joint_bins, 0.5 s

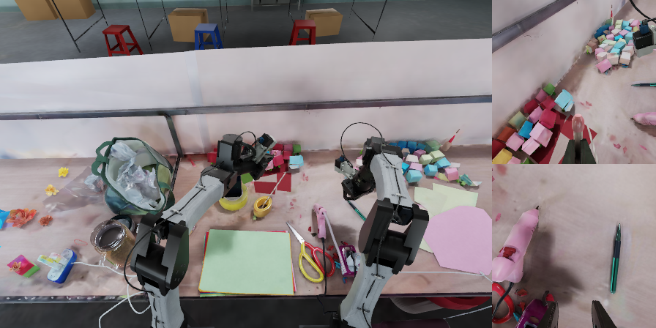R joints -18 117 108 -75 -7 -43, 403 -343 145, 14 7 -99, 42 -91 -1, 30. L joints -22 108 88 -2 30 22, 481 -61 266, 55 -77 -33, -84 -52 -17, 6. Camera -78 12 860, 67 1 -74, -1 -100 -2

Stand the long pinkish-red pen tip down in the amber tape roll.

128 128 128 128 128 128 84 109 143 120 164 101 101 0
